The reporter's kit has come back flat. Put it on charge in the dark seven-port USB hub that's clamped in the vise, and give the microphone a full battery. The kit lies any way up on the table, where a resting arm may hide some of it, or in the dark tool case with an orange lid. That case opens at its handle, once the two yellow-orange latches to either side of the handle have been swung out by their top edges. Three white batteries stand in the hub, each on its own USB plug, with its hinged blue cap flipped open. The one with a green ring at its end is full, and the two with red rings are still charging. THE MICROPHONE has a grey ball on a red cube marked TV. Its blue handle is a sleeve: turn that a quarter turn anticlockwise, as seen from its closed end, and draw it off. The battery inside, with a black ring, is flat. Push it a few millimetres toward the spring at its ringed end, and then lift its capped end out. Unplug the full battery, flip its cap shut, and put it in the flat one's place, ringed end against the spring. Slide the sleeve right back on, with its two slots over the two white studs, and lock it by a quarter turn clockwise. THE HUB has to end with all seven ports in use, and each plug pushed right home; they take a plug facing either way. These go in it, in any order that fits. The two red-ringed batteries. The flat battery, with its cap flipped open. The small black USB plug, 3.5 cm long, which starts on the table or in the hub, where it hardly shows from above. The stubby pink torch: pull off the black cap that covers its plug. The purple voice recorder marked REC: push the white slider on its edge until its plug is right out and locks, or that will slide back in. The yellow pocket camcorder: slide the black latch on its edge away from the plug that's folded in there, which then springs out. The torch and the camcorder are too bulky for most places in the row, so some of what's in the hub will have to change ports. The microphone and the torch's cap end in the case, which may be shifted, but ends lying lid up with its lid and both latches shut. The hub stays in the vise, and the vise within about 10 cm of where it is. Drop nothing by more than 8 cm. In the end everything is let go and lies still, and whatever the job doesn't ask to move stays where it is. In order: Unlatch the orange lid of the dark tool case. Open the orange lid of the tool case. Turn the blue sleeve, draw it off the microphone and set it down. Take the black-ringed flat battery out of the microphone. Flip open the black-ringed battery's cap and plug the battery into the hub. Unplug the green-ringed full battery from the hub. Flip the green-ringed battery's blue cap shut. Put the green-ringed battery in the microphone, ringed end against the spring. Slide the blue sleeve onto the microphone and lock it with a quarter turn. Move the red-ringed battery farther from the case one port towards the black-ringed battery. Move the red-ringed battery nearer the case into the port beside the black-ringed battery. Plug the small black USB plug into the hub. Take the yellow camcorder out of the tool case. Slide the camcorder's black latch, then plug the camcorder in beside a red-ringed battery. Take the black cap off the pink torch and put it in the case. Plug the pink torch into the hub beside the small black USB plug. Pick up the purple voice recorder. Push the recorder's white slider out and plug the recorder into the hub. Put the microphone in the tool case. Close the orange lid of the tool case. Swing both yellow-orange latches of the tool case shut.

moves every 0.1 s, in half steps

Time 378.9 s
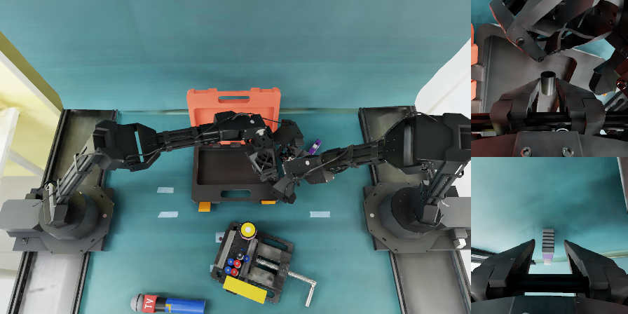C565 R553712349534579551418498558040 L516711336505599489531488406021

R506504500 L487534495497500507490
R504502500 L488530497497500507490
L490528498497500507490
L491530496497500507490
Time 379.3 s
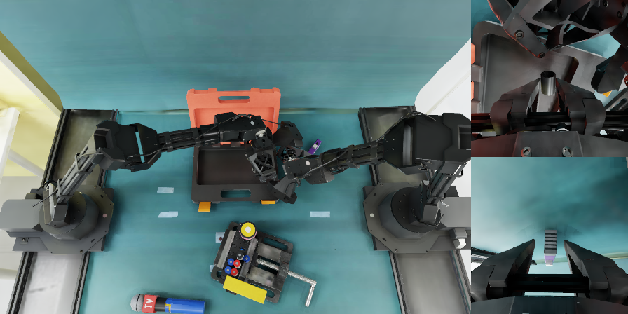C565 R553713349535579551418499558040 L515713336504599489531488406021

L492522499
L496512500
L496506499
L498504499
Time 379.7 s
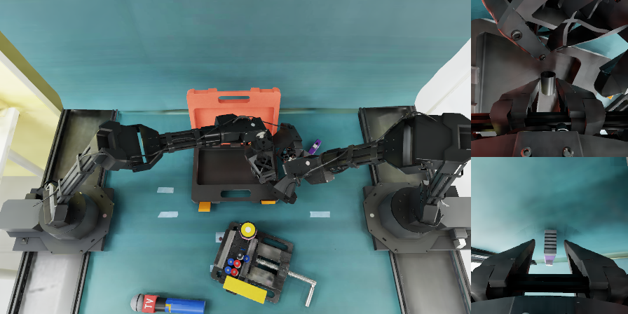C565 R553713349535579551418499558040 L515714336502599488531488406021

L497504501
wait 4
L500506500
L500512500
L499518502
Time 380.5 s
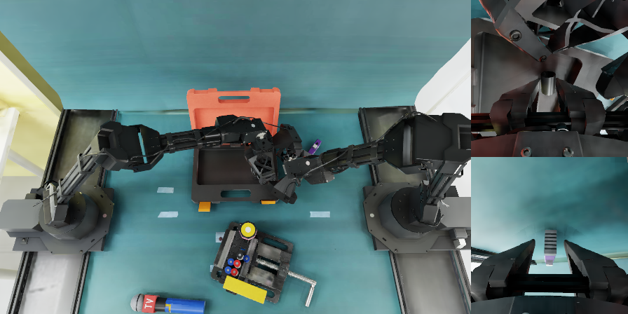C565 R554713349535579551418499558040 L515716336502599488531488406021

L498518499
L499518502
L500520500
L500500500
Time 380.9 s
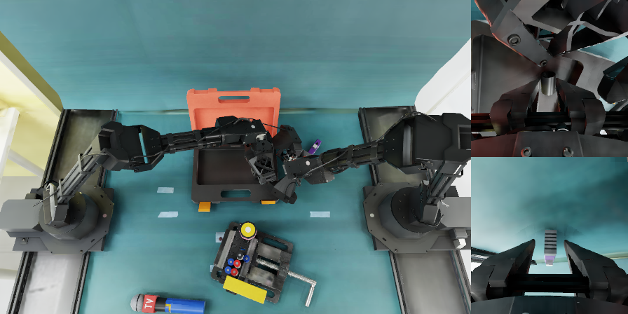C565 R554713349535579551418499558040 L515717336503599488531487406021

L500500500500500500490
hold
hold
hold
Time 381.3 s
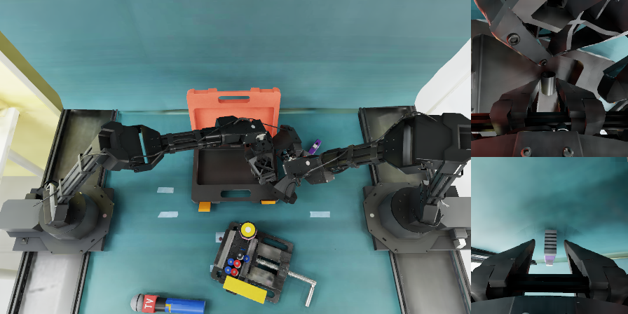C565 R554713349535579551418499558040 L515717336503599488531487406021

R498500499502502501460 L502500501500500500514
R498500499502502501460 L500502500500500500513
R500500500500500500474 L501500503500500500511
R498500499500500500485
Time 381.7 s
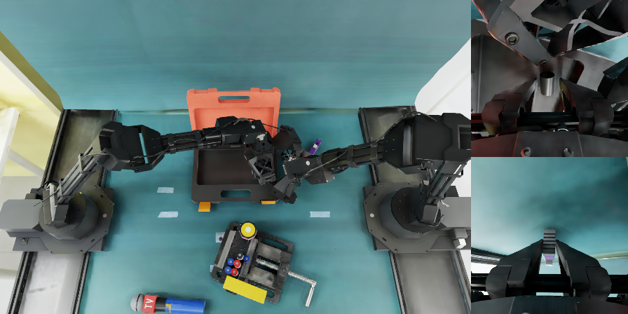C565 R554713349535579551419498558015 L515717336502599488531487406033

R498500499500500500485
R498500499500500500485 L502496501
L500476500
L502454501
L497428501
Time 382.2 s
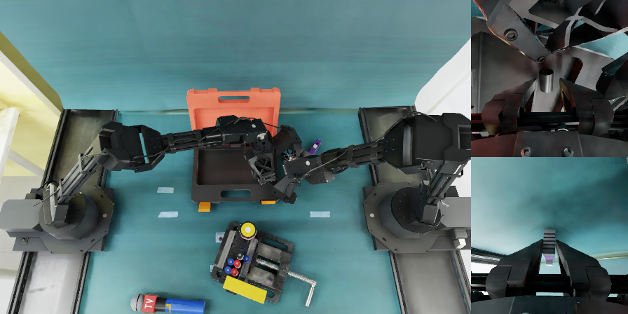C565 R554713349535579551419498558015 L514715335500599487531487406033

L494410504
L477404499502498494500
L460410497502498494500
L450426497
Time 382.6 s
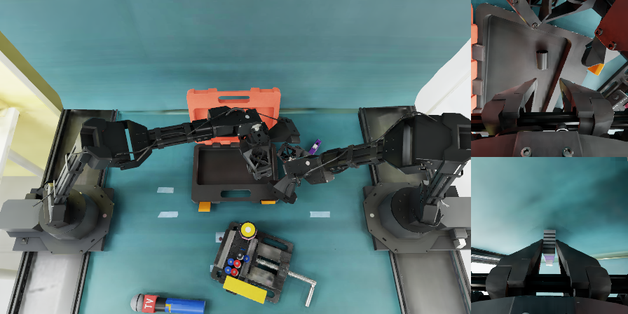C565 R554713349535579551419498559015 L510702334502599487530487405033

L462452498
L464468498
L462476498
L461474500
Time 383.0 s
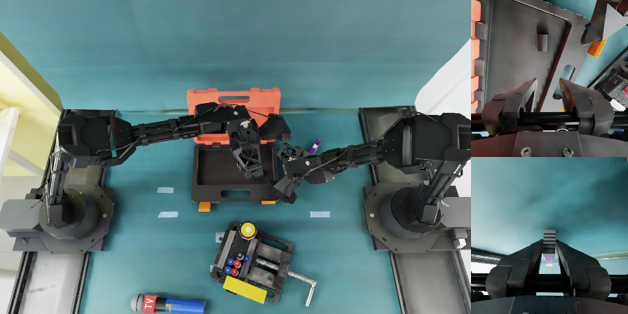C565 R554713349535579551419498559015 L504698333502599487531487406033

L467476502
L472480500
L477484499
L480486501
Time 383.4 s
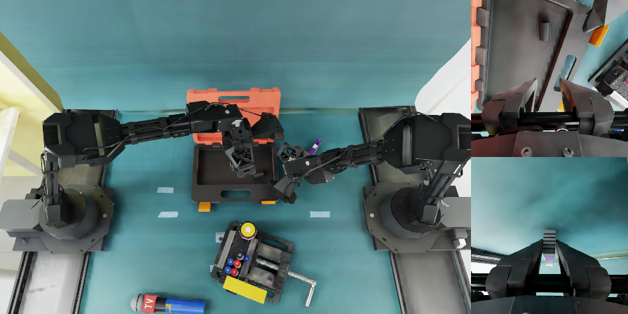C565 R554713349535579551419498559015 L500696333502599487531487406033

L480486501
L478488500
L480488501
L487488501
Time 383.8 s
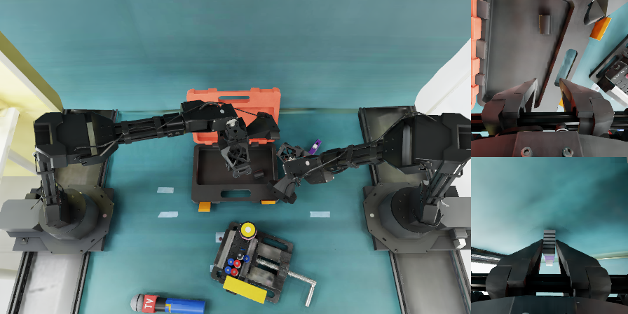C565 R554713349535579551419498559015 L497695333502599487531487406033

L491492501
L495494502
L495494502
L495494502
L495492502
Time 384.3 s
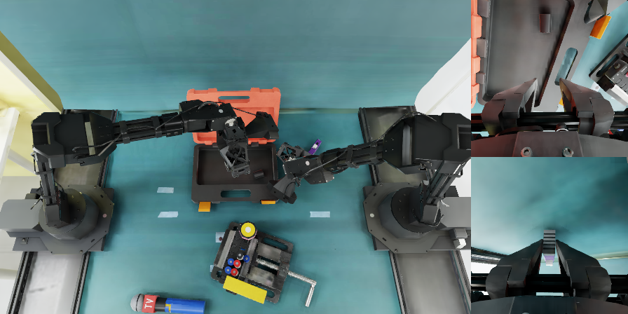C565 R554713349535579551419498559015 L496695333502599487531487406033

L496494500
hold
hold
hold
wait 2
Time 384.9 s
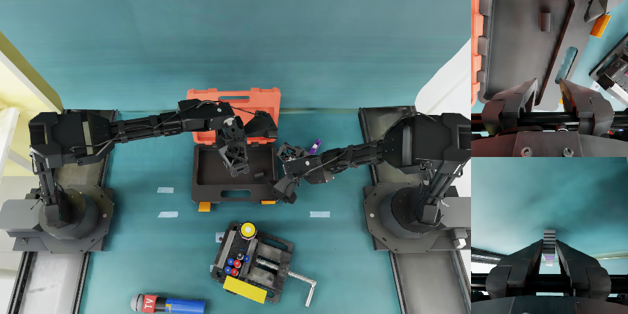C565 R554713349535579551419498559015 L496694333502599488531487406033

R500470500 L474488500506486502467
R500440500 L450476497509472506467
R499440502 L456476497507476505480
R496432490502504505490 L470478499507478505500
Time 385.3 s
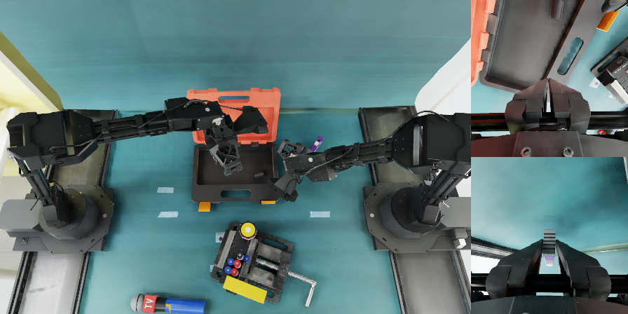C565 R554707348536579550419499559015 L490690333502600492543492410000

R495426476502508505490 L475478503509472506500
R493432475502506505490 L480482503509476506500
R487442458499506504490 L490480503509478506500
R485448442495508502490 L499480504507478505500
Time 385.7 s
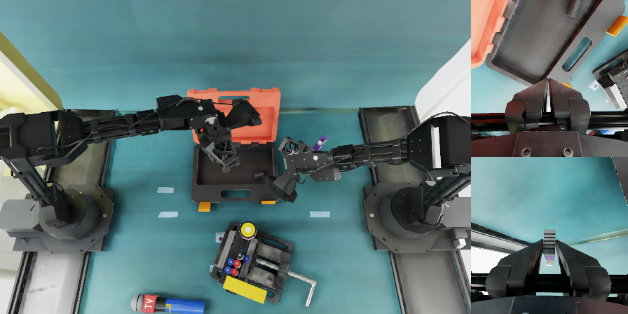C565 R553697343538580548423499563015 L486687335500600496557497418000

R484446429495508502490 L506478507509476504500
R488460450497504501490 L509480506506484500500
R482464449496502500490 L519480507506484500500
R476466441494500498490 L526478510508480501500
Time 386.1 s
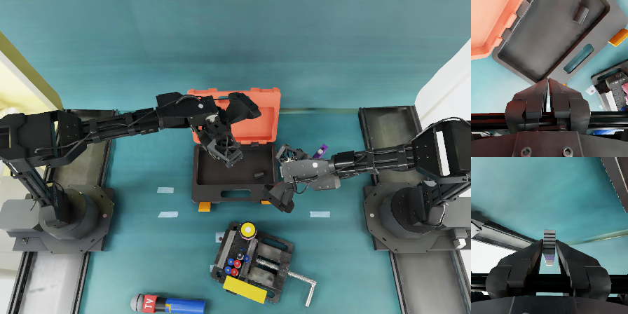C565 R550692333540581544424502565015 L487682337499600500567501425000

R471464428493498497490 L531478515510476502500
R480474449494498498490 L524494510507484503500
R470482456495494496490 L532496513506482502500
R458484455495492496490 L543496517508478501500
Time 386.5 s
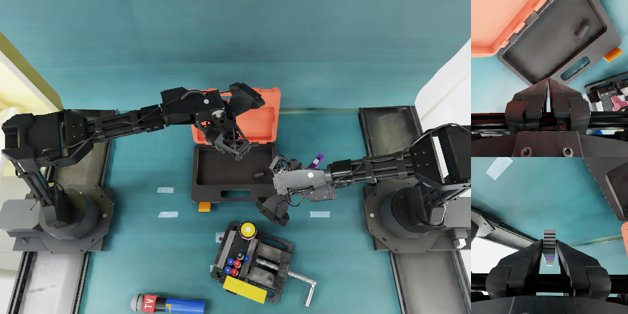C565 R545688324540582542423505564015 L491678340499600505576504435000

R446482446495488496490 L547494521508476501500
R436486472498486499490 L555500524508476501500
R429494504504484501490 L563504525508474501500
R423496525507486505490 L566510529510474502500
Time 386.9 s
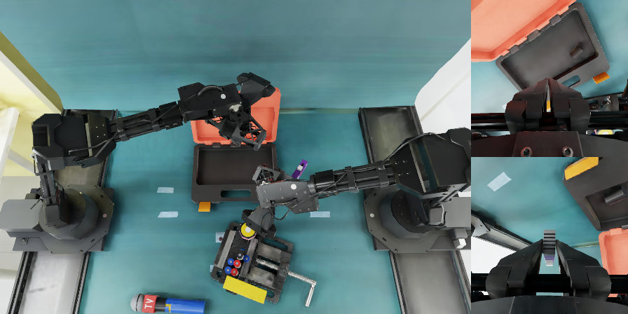C565 R533687320537581545418506556015 L499677346498600509585506448000

R450494523506492502490 L547510517507484503500
R449492531507494503490 L526510504504494501500
R442492543509494504490 L512508498
R433494553511494504490 L508508497
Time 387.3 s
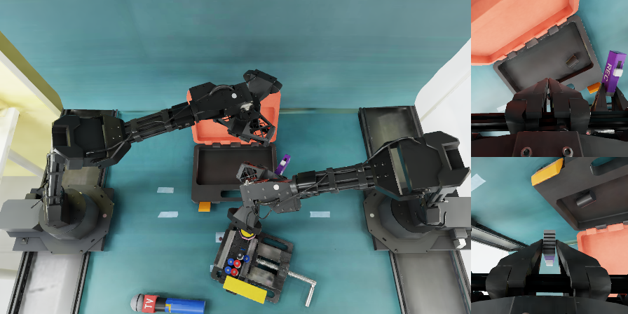C565 R523688324533580550415503552015 L503677347498599511587507452000

R456492538509496504490 L508508497
R456492540512496503490 L508508497
R446492547512496503490 L507506499
R442492554512496503490 L504504500
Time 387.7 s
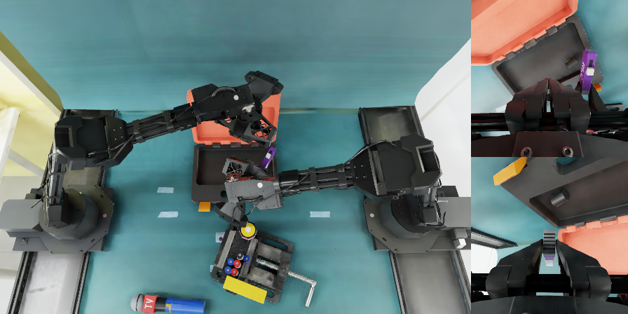C565 R514690330531577556413500549015 L504678347497599511587508452000

R458488546510498502490
R466488540510498502490
R469488535509498504490
R471488534509498504490
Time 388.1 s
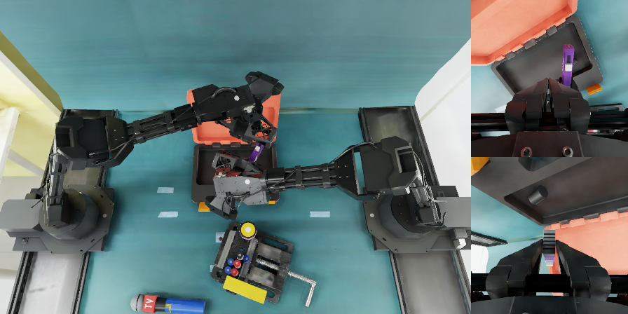C565 R507691336530574560412497547015 L504678347497599511588508452000

R476486531507498503490
R480484529507500503490
R483484526506500502490
R486482524506500502490
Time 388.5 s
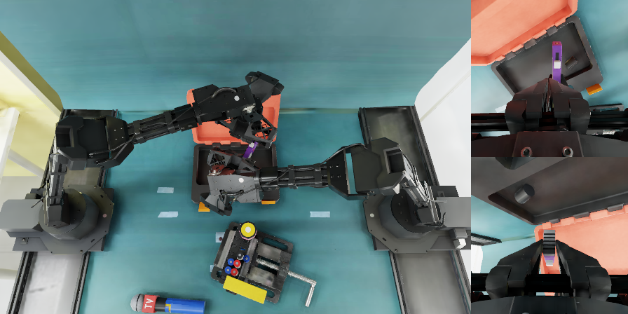C565 R504691339529573562411496546016 L504678347497599511588508452000

R487480523506500502490
R489482522506500502490
R489482522505500504490
R493480519
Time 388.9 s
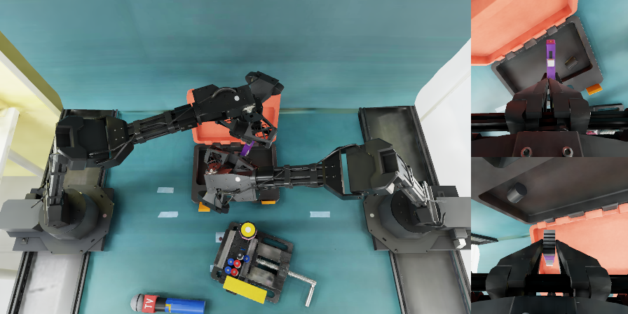C565 R502692341529572564411495546016 L504678347497599511588508452000

R497480514
R498480510
R500480511
R500482511
R500480511
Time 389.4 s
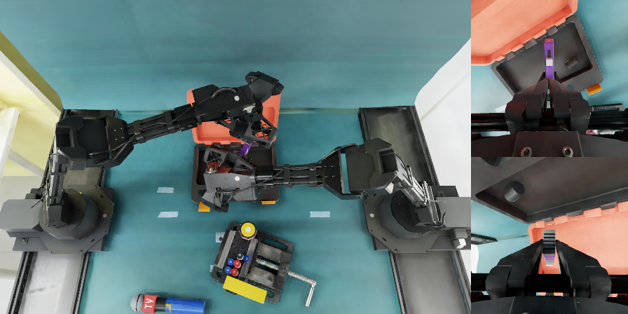C565 R502691342528571564411495545016 L504678347497599511588508452000

R499484508
R500484506
R499486502
R498488499
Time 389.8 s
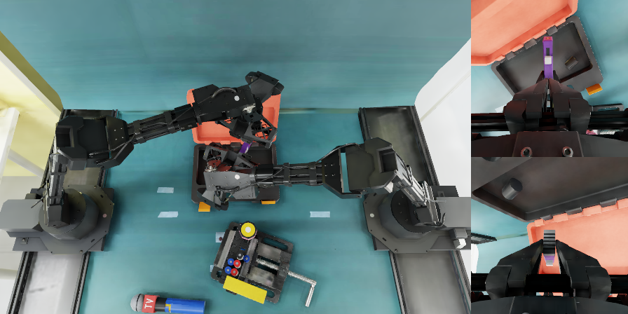C565 R502691343529571564411494546016 L504678347497599511588508452000

R499490497
R498490499
R501492498
hold
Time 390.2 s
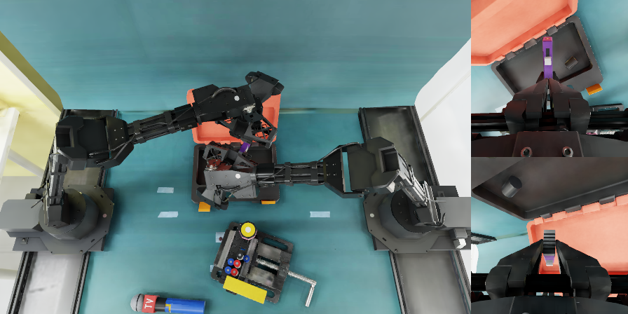C565 R501689343528571564411493546016 L504678347497599511588508452000

hold
hold
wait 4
L499516502
L501524503
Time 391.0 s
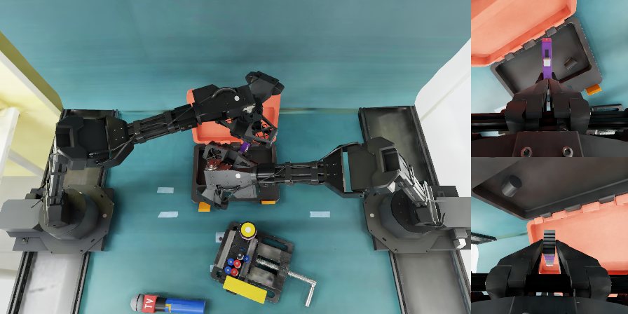C565 R501689343528571564411493546016 L504678347498599512588507452000

L497528501499498504500
L495530502
L492530503
L492530503
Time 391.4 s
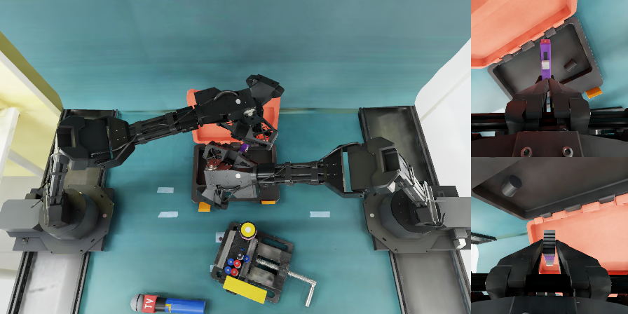C565 R501689343528571564411493546016 L505681347498599511588507452000

L492530503
L492528503
L492526503
L492526503
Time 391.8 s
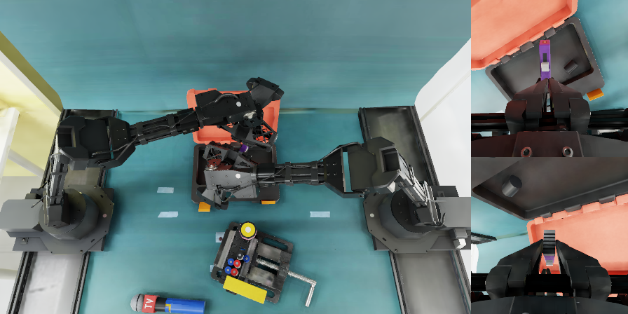C565 R502689343528571564411493546016 L505684347498599511588507452000

L492522503
L492516503
L492514503
L492514503
L492514503
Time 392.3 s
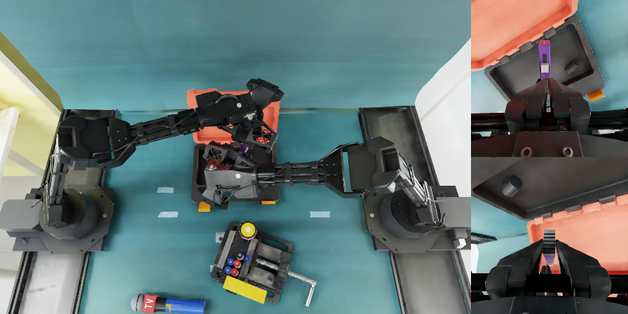C565 R502689343528571564411493546016 L505685347498599511588507452000

L492514503
L492508503
L494506504
L496502505
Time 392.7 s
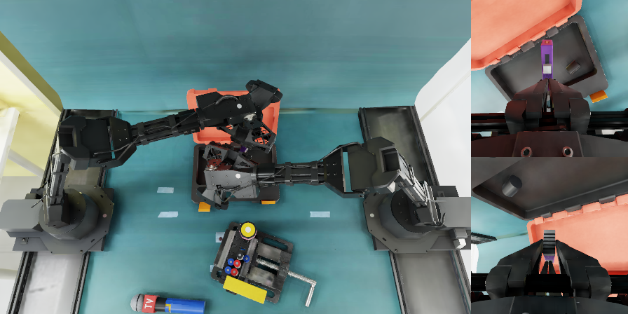C565 R502689343528571564411493546016 L504686348496599511588508453000

hold
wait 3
L502500501
L503504503
R498500499 L503502510
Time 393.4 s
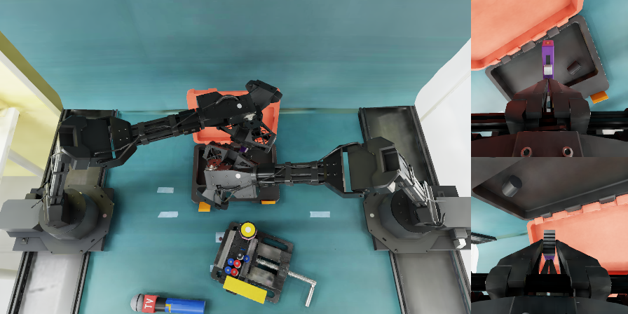C565 R502689343528571564411493546016 L504687348496599511588509453000

R499502497 L504498510
R498500495 L507494520
R495502491 L507494525501498498500
R496502490 L507492526
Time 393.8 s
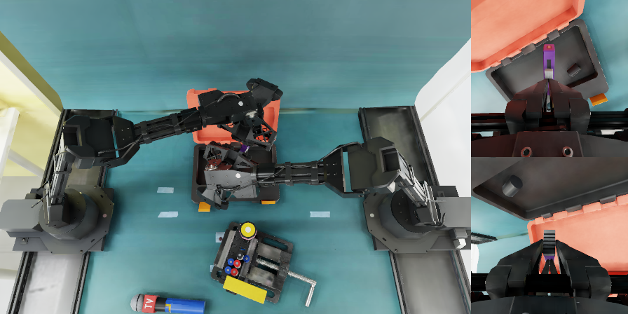C565 R502689343528571564412494546016 L504687349496599510588509454000

R493502486500498500490 L508492529503500497500
R490504483 L506490533
R487504480499494502490 L505490536505498498500
R486504477499494502490 L503492536
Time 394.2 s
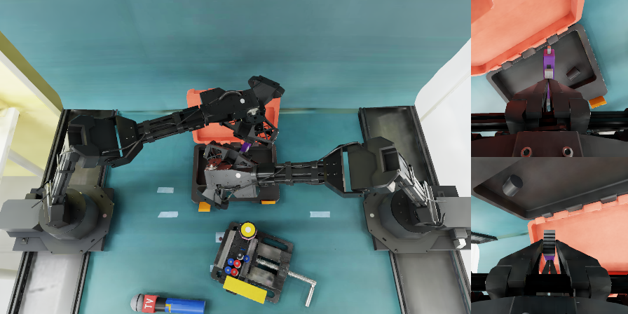C565 R502689343528571564412494546016 L505687351496599511588509454000

R486504475497494501490 L501490535505496498500
R487504473497494501490 L499490530
R488504471497494501490 L497490529
R487504473 L498492527
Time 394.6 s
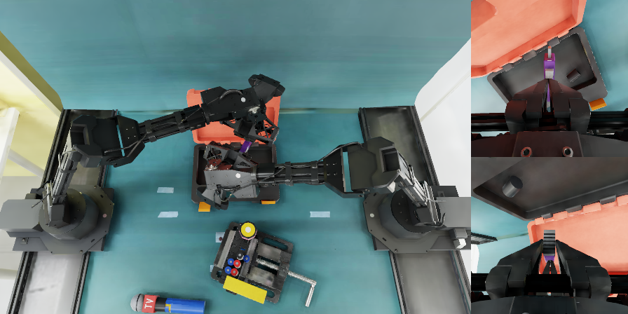C565 R502690343528572564412494546016 L506687352496599511588509454000

R487504473 L498490527
R490502481500496500490 L497492518
R492500488 L498492510501500498500
R493502491500498500490 L499494504
R495502496 L498496499
R497498501502500501490 L499498493498502499500
R499498502 L497496492
L494498489
L495496485
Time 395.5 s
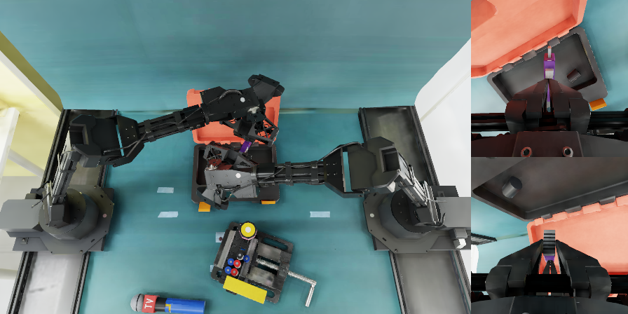C565 R502690343528572564411493546016 L505687352496599511588508454000

L495496485
L497496486
L499496487
L497496486
L497496486
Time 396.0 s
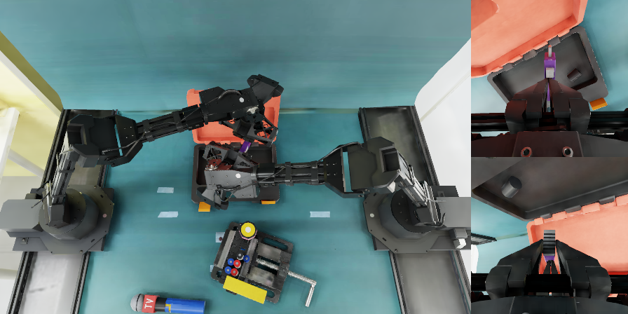C565 R502690343528572564411493546016 L505687352496599511588508454000

L499498487
L501496487
L500498489
L501498492
